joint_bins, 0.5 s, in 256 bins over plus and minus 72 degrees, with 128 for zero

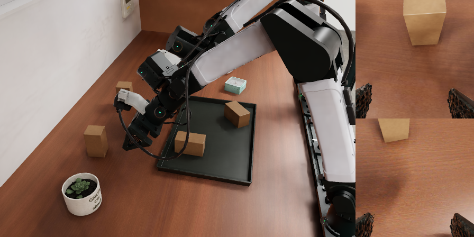R joints 23 110 72 -20 24 23, 451 -128 78, 60 -17 -78, -14 -98 10, 70. L joints -22 117 77 -14 -22 -17, 488 121 71, 64 13 -76, 8 -99 -10, 69. Camera 242 695 571, 17 -79 -58, -98 -21 0

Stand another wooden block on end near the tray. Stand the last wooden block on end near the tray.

130 123 138 66 104 176 200 126 139 165 55 151 121 198
